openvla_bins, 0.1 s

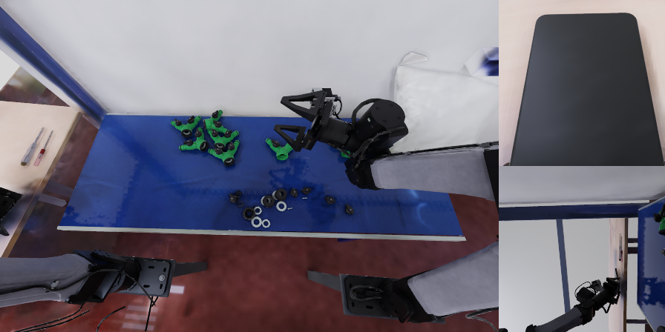R 77 -114 450, -93 -35 13, -4 43 90, 91. L -673 116 513, -69 6 72, 33 -86 39, 82. Camera 548, -4 -43 -90

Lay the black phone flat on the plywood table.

128 128 128 128 128 128 255 128 128 128 129 128 128 182
